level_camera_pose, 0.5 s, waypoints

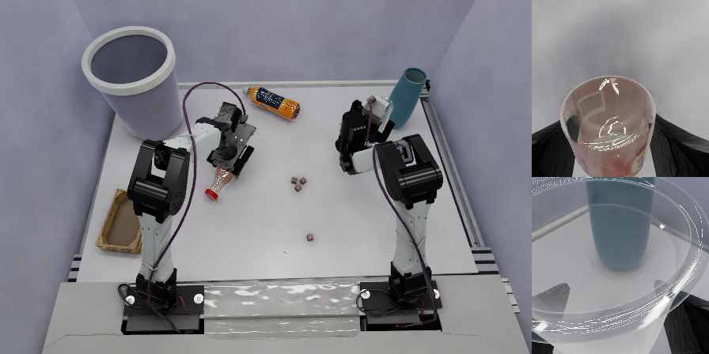R 353 855 696, 69 6 72, 72 -1 -69, 85. L -114 932 559, 15 96 25, 86 0 -51, 61. Camera 956, 0 87 50, 100 0 0
R588714424569506572572499431085 L471733390515596525586500449061

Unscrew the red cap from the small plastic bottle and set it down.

R588707424569505572572499431086 L472728389515596523587499450056
